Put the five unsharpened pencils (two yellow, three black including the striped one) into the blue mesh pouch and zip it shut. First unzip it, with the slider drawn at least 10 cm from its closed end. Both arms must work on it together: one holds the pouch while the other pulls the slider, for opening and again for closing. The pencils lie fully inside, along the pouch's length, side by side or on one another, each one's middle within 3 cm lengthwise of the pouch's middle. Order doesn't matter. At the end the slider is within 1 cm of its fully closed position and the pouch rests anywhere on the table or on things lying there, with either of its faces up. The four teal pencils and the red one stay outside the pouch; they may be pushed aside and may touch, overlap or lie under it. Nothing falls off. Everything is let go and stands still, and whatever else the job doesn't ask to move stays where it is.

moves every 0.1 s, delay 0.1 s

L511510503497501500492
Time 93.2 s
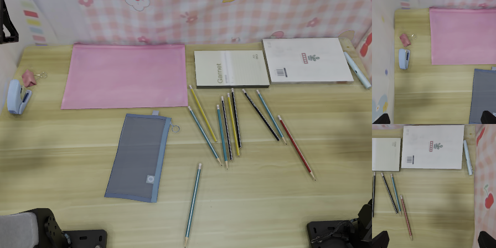C560 R601579338496589546600502505095 L424577331496588547600503504094

L522520505495502500492
L530529507492502500495
L519521505494499500500
L517519506495497500491
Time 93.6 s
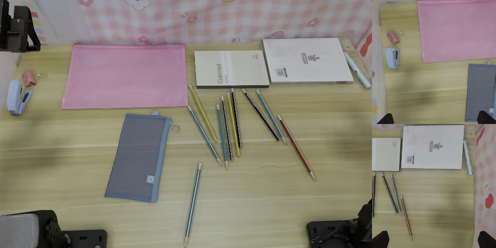C560 R601579338496589546600502505095 L433584333499591541600502496087

L519522507495496500491
L526529507492498500495
L519523506494498500500
L518522507494497500491
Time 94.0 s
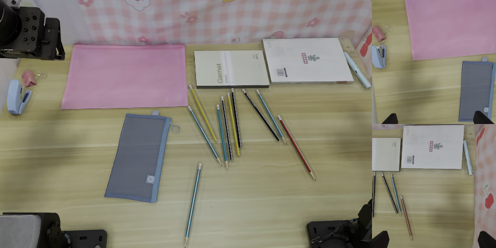C560 R601579338496589546600502505095 L441591335500594535600502495079

L520523506494497501491
L527529507492498501495
L519523505493498501500
L518523505494497501491
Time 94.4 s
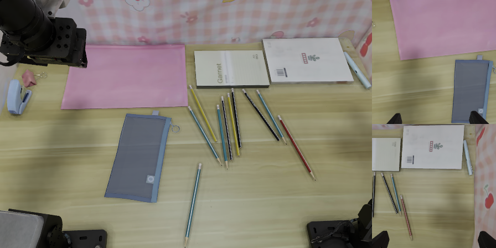C560 R601579338496589546600502505095 L450599337500596528600502493071

L520523505494497501491
L526529506492498501495
L520524504493499500500
L519525504493498501491
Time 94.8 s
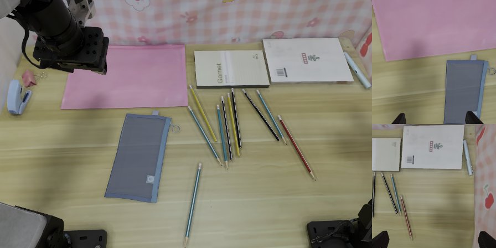C560 R601579338496589546600502505095 L458606339500598522600502491062

L521524503493498500491
L527530505491499501500
L521523503493499501500
L521522504493499500491
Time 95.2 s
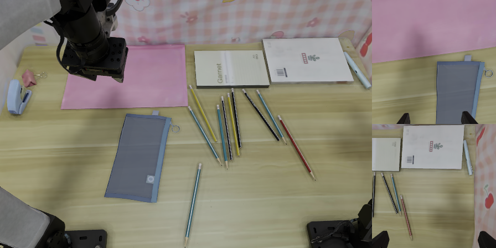C560 R601579338496589546600502505095 L465615340498599514599503490054

L524519505494499499491
L530524506492499499495
L524518504493499499500
L523519504493499499491
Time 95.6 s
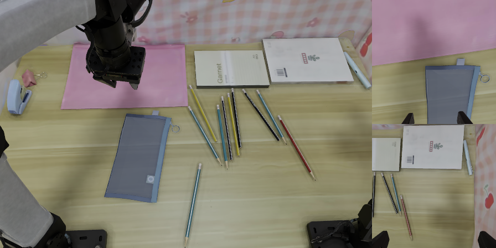C560 R601579338496589546600502505095 L471621342498600509599503489046

L524520504492500499491
L526524505491500499500
L522529501492500500500
L516527498494499500500
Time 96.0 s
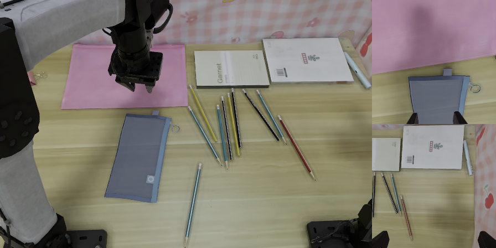C560 R601579338496589546600502505095 L480631345498600502599502487037

L510522498497498499500
L506518497497498500500
L502519495496498500500
L501519494496499501500
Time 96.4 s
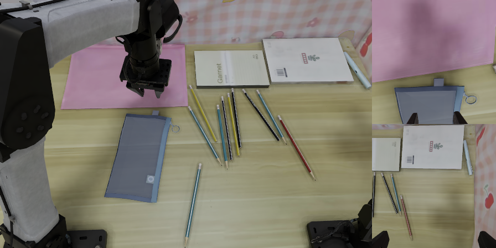C560 R601579338496589546600502505095 L483635346499600503599501487037

L499519493496499501500
L499518493496499501500
L499516493496499501500
L499515493496499501500
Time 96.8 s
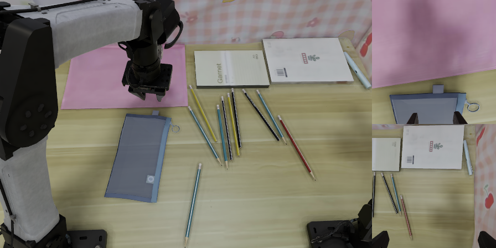C560 R601579338496589546600502505095 L483639346500600503599501487037

L499516493495499501500
L499515492495499501500
L498512492495499501500
L498509491495499501500
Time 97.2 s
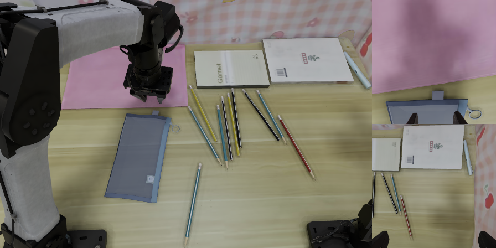C560 R601579338496589546600502505095 L483642347500600503599501487037

L498507492496499501500
L498506491495499502500
L497506491495499502500
L497506491495499502500
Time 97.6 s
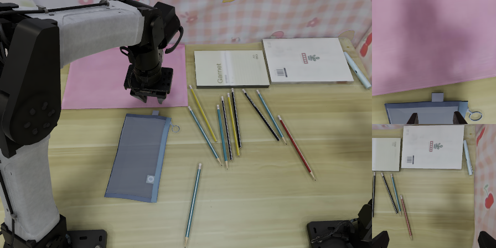C560 R601579338496589546600502505095 L483642347500600504599500488037

L497506491495499502500
L497506491495499502500
L498506491495499501500
L498506491495499501500
L498506491495499501500
L497506491495499502500
L497506491495499502500
L497505491495499502500
L497504491496499502500
L497504491496499502500
L497504491496499502500
L497504491496500501500
L497504491496500501500
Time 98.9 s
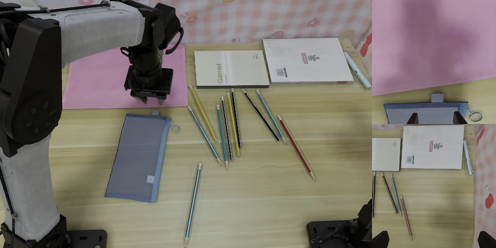C560 R601579338496589546600502505095 L483643346500600503599501488037

L498503492496500501500
L498501494497500501500
L498501495497500501500
L498501495497500501500
L498501495497500501500
L499501495
L500504496
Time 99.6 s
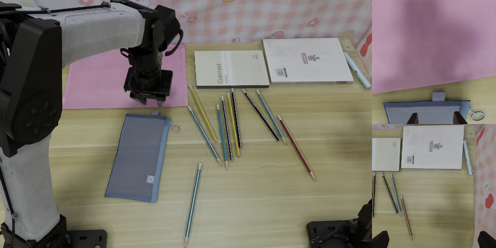C560 R601579338496589546600502505095 L483643346499600502599501488037

L501507496
L502509497
L502509498
L502509498
L502510498
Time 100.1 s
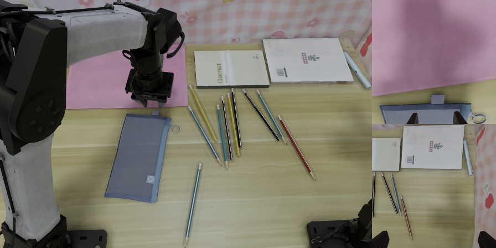C560 R601579338496589546600502505095 L483645345499600501599501488037

L502511498499501500500
L502510498
L501510498
L501510498
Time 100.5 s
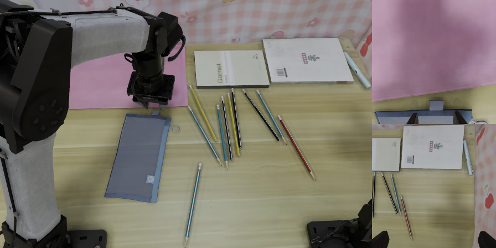C560 R601579338496589546600502505095 L484647345499600501599501487037

L500511498
L500512498
L500512498
L500511498
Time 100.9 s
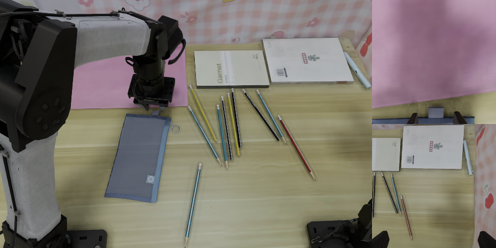C560 R601579338496589546600502505095 L484649345499600501599501487037

L500511498
L500512498
L500512498
L500500500500500500500
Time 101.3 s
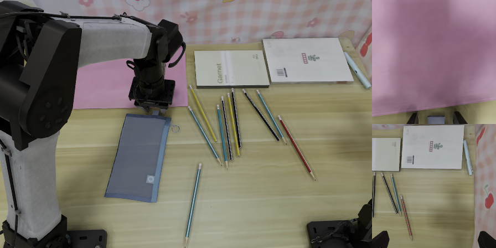C560 R601579338496589546600502505095 L484652346499600501599501487037

L500500500
L500499500
L500498501
L501497501
L501497501
L500497498501500499494
L500497495501500499494
L499498492500500500491
L499498489500500500494
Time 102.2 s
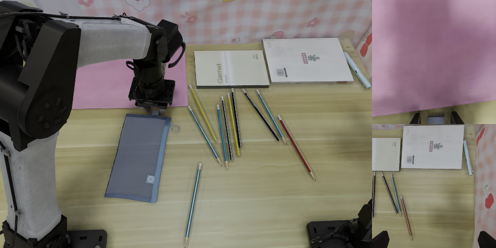C560 R601579338496589546600502505095 L484652346499600502599501487029

L499498490499500500489
L499498491499500500491
L499498492498500500495
L499498493
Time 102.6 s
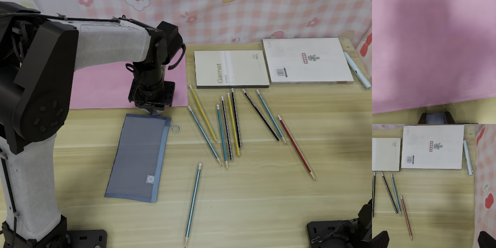C560 R601579338496589546600502505095 L484652345499600503599501487019

L499498493
L499498493
L499497493498500500481
L499498493498500500481
L499498493498500500484
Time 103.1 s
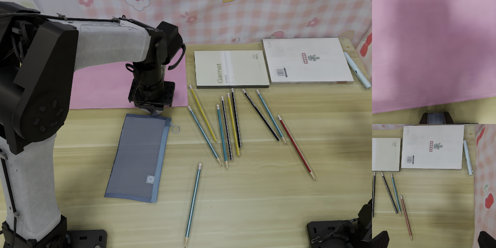C560 R601579338496589546600502505095 L484652345499600503599501487017

L499498494499500500484
L499498494499500500485
R486505499499498501493 L499488493498500497490
R471510498498495503493 L499479494497500495490
R460515497497493504495 L499470494496501492490
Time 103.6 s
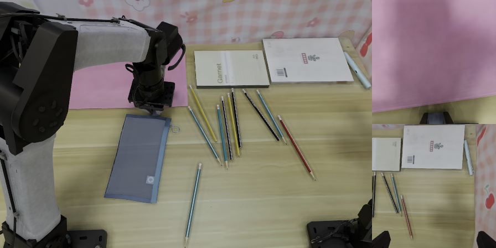C560 R600580338495589545600502506090 L484651344500600502599500487016

R471508497499496503500 L500471497498501493490
R472506497500498503492 L498469501501500490490
R469506497501498504492 L497471503502499488490
R460510496500495505500 L496471501502498486490
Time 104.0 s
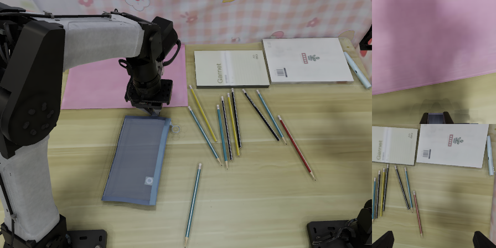C560 R587585337488591540599506515080 L484646342508600498599492488016

R472506497500498504500 L496478500502499489490
R473506499500498504493 L498483499502498488490
R469507499500497505493 L499485500503497486490
R459512497498495505500 L498484501504496484490
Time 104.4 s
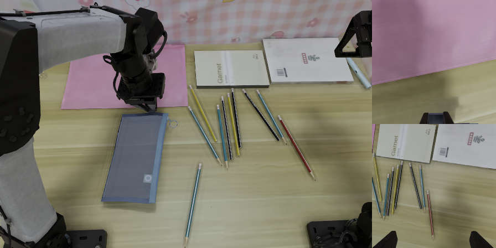C560 R578588337483591538598510520076 L482643341517599498598483492016

R470509498499497504500 L499483504505497487490
R470509500499498504492 L501482506506497486490
R467512500498497505492 L501483505507496484490
R459515499497495505495 L499483504507494482490
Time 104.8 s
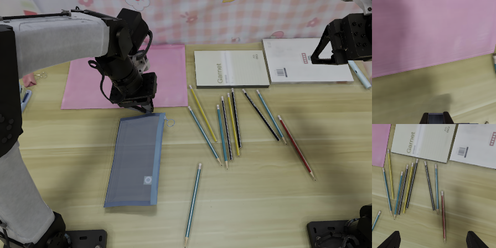C560 R566591335477590536595514526067 L481642340529596500596471498016

R469512500497497504500 L500483505506496486490
R469512501497497505492 L502482507507496485490
R465512500497496505493 L502482507507495484490
R456515498497494506500 L498482504506493482490
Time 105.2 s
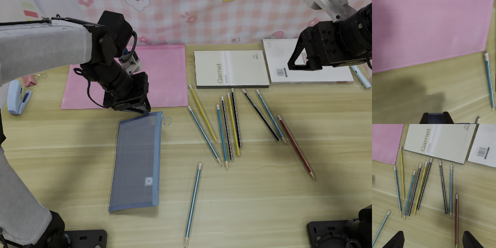C560 R556595335473591532593517531059 L479640338540591504591460502016

R466512498497496505500 L499482506506495485490
R467512499497496506492 L501481508507495485490
R464512499497496506492 L502481507507495484490
R456515497497493506495 L499481505507494482490
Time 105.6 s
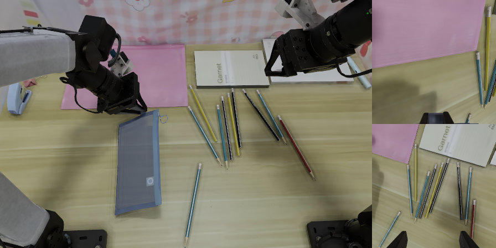C560 R545599335467590528591522536052 L478639338551586508586449508016

R466513498497495505500 L500482506506495485490
R466512498497495505492 L501481507507495484490
R464511499497495506493 L501480507508495483490
R455514497496493506500 L498479506508494482490
